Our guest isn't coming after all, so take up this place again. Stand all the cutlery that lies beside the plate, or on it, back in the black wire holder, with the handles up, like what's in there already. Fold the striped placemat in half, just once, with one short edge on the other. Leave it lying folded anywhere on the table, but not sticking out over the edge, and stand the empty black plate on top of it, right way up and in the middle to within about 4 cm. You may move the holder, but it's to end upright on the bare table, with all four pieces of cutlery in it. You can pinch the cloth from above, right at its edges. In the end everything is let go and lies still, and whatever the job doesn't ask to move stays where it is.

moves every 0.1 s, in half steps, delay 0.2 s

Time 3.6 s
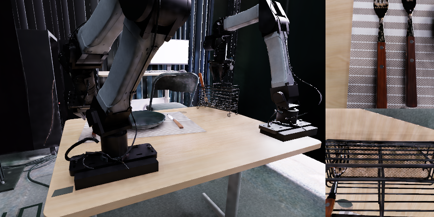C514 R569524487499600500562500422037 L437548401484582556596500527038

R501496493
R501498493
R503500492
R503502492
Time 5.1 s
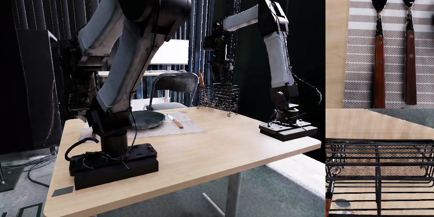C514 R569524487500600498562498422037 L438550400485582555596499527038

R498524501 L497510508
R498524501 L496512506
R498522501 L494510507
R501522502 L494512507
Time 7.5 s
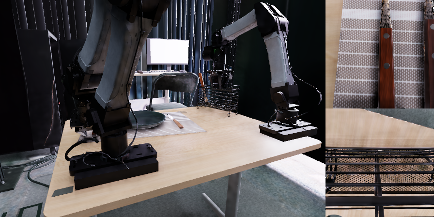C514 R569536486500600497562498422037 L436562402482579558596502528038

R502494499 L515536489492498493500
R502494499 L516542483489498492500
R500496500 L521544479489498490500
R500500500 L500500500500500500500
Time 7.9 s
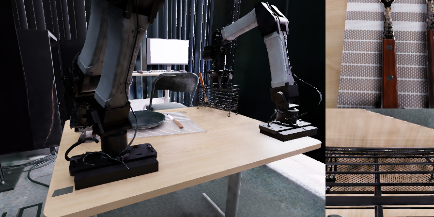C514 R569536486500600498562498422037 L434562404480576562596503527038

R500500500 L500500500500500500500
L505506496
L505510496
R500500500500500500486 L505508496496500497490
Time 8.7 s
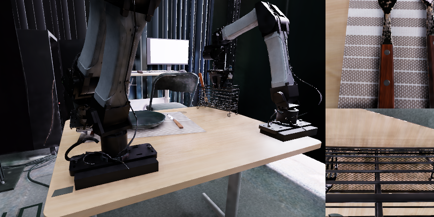C514 R569536486500600498562499422008 L434562405480575563596504527015

L505508496496500495486
L505508496496500497486
L505508496
R502492499 L505496496
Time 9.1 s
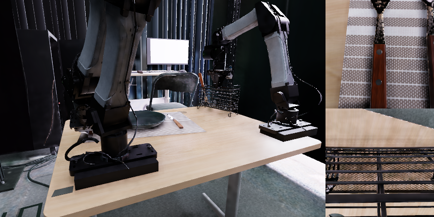C514 R568536487500600498562499422001 L434562405480575563596504527015

R502484499 L505486496
R502468499 L505462496
R500450500 L501442497
R499454503 L497448504
R498468505 L494464507
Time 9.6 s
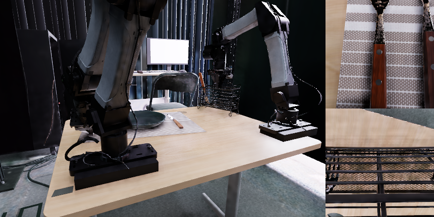C514 R569533486500600497562497422001 L435559403481577561596502527015

R500486500 L499488503
R500488500 L495490504
R497490504 L492484511504500505490
R496490506 L488482512505500506490
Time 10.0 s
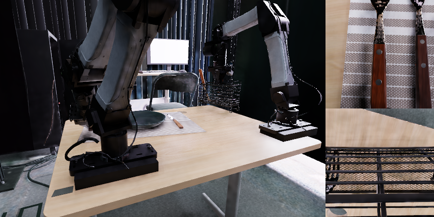C514 R569531486501600497562497422001 L436557403483579559596501527014

R495492509 L486482513505500506490
R496494506 L488482512505500506490
L492488511504500505490
L494492507
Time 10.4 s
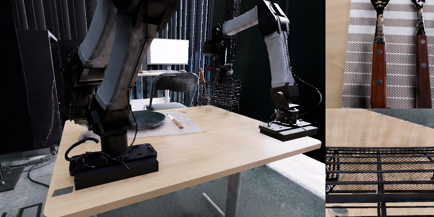C514 R568529487500600498562499422001 L435556403482578560596502527014

L496494506
L497496504
L497496504
hold
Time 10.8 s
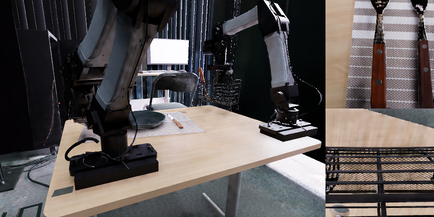C514 R568529487500600498562499422001 L434555404481577560596503527014

hold
hold
hold
hold
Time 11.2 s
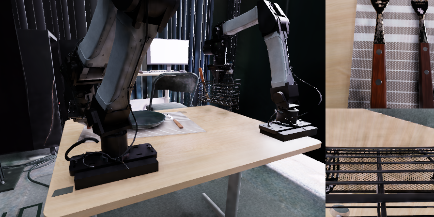C514 R568529487500600498562499422001 L434555404480577561596503527014

R487500482500484500500
R474498464500468500500
R468496447500452500500
R470494437499446498500
R481488436502444499500
R489486439502444499500
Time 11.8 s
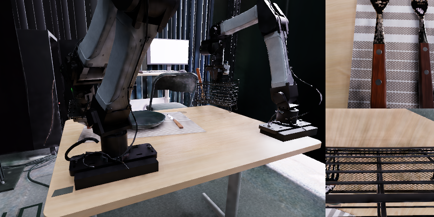C514 R563530481501600497575498434001 L434555404480577561596503527014

R497490437502444499500
R500492438501444497500
R504494438501442497500
R506494437501442497500
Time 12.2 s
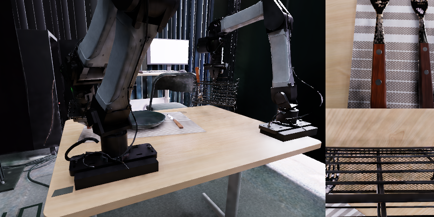C514 R560528471501600498590498457001 L434555404480577561596503527014

R510494438501442497500
R513494439503442496500
R513494439502442495500
R513496439500442496500
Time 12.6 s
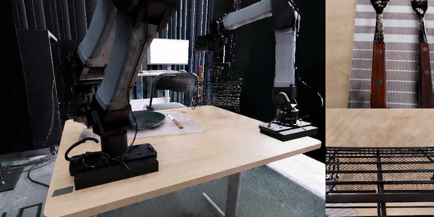C514 R560526462501600498599499484001 L434555404480577561596503527014

R514498440500442496500
R516500439500442496500
R515500438500442496500
R515500438500442496500
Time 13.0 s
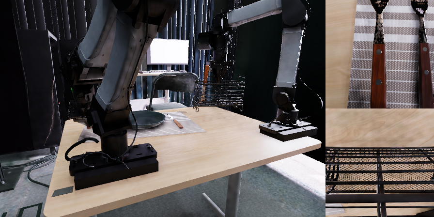C514 R560525453502600499599498513001 L434555404480577561596503527014

R514502440498444496500
R514504440498444496500
R515504442498444496500
R514504440499444498500
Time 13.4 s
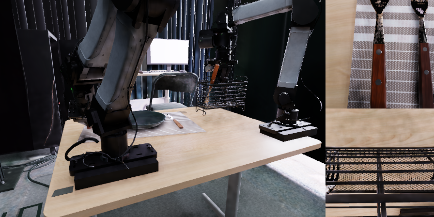C514 R560524443503600499591498541001 L434555404480577561596503527014

R515506442499444498500
R516506444499444498500
R515508447498444496500
R513510447498444496500
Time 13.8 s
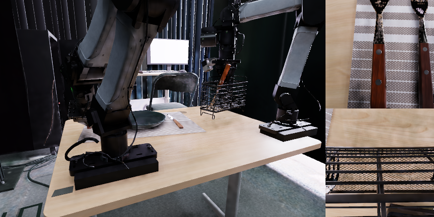C514 R560524434502600500576499565001 L434555404480577561596503527014

R513512447498444496500
R515512448497444499500
R514512451497444499500
R515512453497444499500
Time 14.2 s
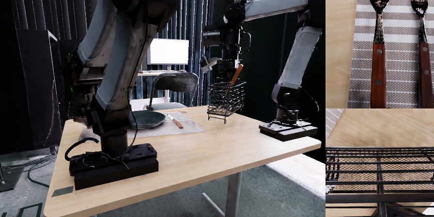C514 R561525426503600500554499584001 L434555404480577561596503527014

R513514452497444499500
R513516452497444499500
R511516453498444501500
R509516454498446501500
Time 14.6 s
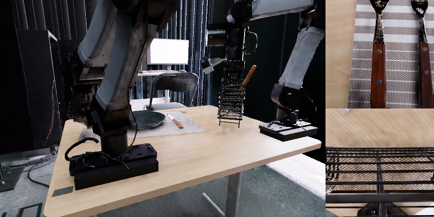C514 R562525418503600500529499596001 L434555404480577561596503527014

R509516454496446502500
R508518456496446502500
R510520455496444502500
R509520454496444502500
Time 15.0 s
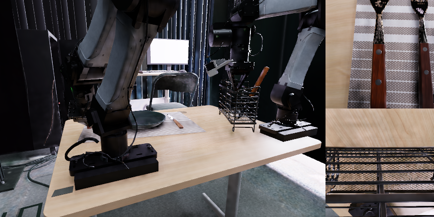C514 R563527411503600501501499600001 L434555404480577561596503527014

R508520452497446504500
R505520455497452504500
R505518464498460501500
R502522477498474501500
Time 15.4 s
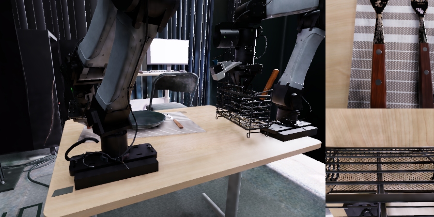C514 R564529404502600501473500596001 L434555404480577561596503527014

R503526488498484501500
R503532492497490499500
R504530494497494499500
R501526493
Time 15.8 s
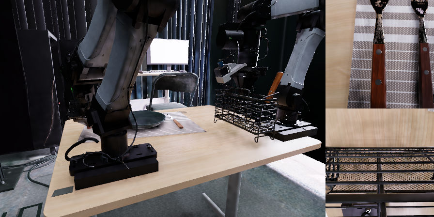C514 R565531401502600501463500593001 L434555404480577561596503527014

R499528494
R500526496
R502522495
R502516495
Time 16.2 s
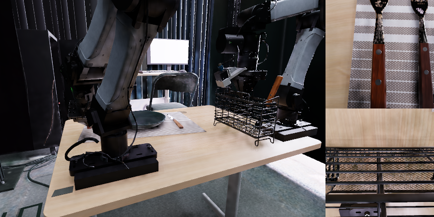C514 R565533401501600501463500593001 L434555404480577561596503527014

R503514496
R503514496
R505514497
R505510497
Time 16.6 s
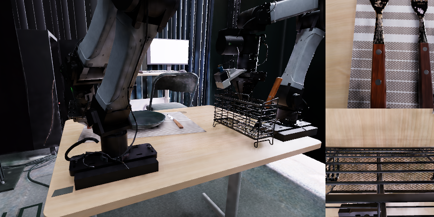C514 R564534401501600501463500593001 L434555404480577561596503527014

R503506496
R500502496
hold
hold
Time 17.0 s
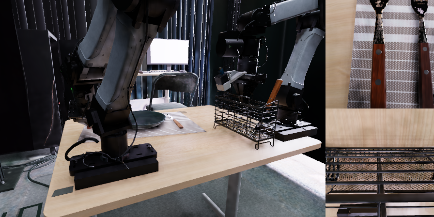C514 R565535401502600501462500592001 L434555404480577561596503527014

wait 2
R502502499 L516476506496500491490
R501504497 L532450511493498481490
R501506497 L535442512492496479490
R501506497500500500524 L547446502484490472490
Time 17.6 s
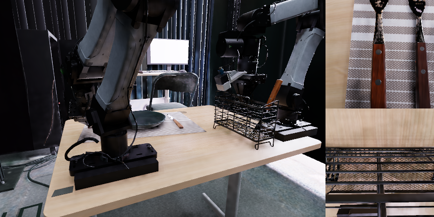C514 R565535401501600501462500592001 L436551406484578560597500526014

R502506499500500500524 L565466487476488463490
R500504500500500500517 L564478481474488464490
R499478503499500507500 L573470477469484462490
R497454504496500515500 L586462475465482459490
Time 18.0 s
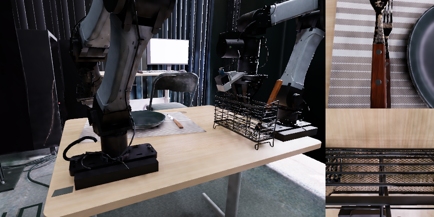C514 R565536400501600500461501592024 L444540410494581558596489525014

R498432505492500521518 L603446474462482456490
R496418506492502526518 L606438467459478455490
R498428529498496519510 L595448457459476460490
R500442555502494510500 L580458453460476466490
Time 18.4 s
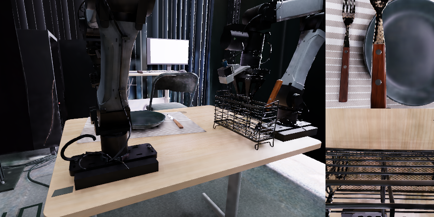C514 R564528399491599495460501592042 L460529411510587549592473528014

R502452574508490503500 L569464454461476470490
R503466558507488501500 L548476462467480478490
R510476557509480496500 L548472466472484478490
R515484564509478491500 L553466468474484477490
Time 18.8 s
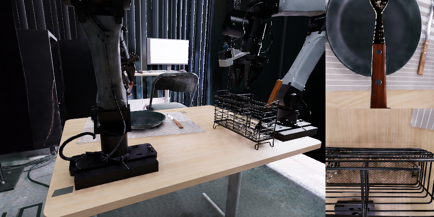C514 R564520408485599495460498591042 L472520408521590537585464538014

R515486579513478490500 L565456469475488476490
R509490562511480490500 L552466473480488481490
R510500564512478492500 L551466472477488480490
R510506573513478494500 L553466471475486479490
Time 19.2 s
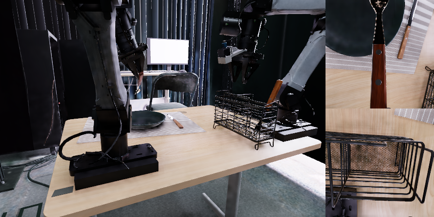C514 R565519418488599497453497588042 L482512406530590532580458544014

R513510589515480495500 L564454472473488475490
R509510571515482495500 L548466475478490482490
R506516573515478495500 L549466472475490481490
R505522582515476495500 L553466473473490480490
